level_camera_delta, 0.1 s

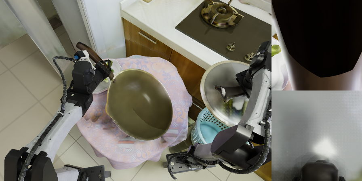R 440 611 289, 38 92 10, 29 -1 -96, 45. L -138 613 416, 29 39 87, 68 -72 9, 35. Camera 843, -1 91 42, 100 1 0

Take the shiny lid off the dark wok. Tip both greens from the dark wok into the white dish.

R500500500500500500455 L518529510499500475465
